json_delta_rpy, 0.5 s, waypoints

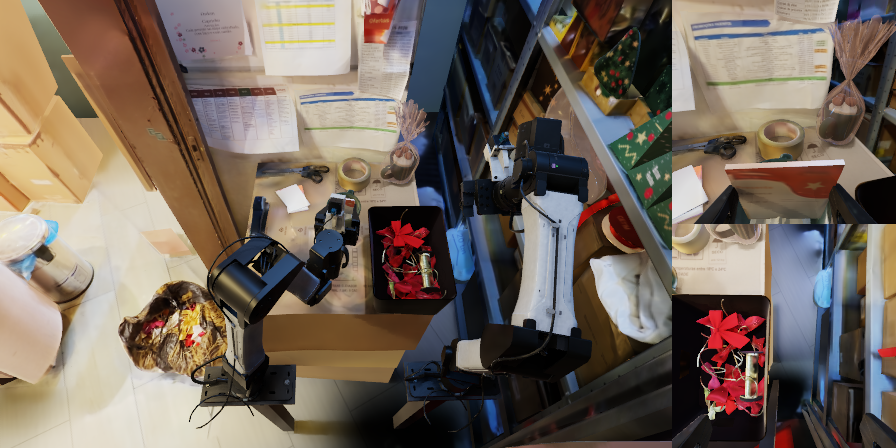R 277 -279 308, 46 -1 -89, 0 -100 1, 95. L 389 9 151, 97 -22 -5, -22 -98 1, 61. Camera -172 39 921, 55 -1 -83, -2 -100 0

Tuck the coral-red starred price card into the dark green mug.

{"right": {"position": {"x": -0.1, "y": 0.0, "z": 0.1}}, "left": {"position": {"x": -3.3, "y": 2.9, "z": -19.8}, "rotation": {"roll": 2.1, "pitch": 1.9, "yaw": 0.0}, "grip": 0.52}}
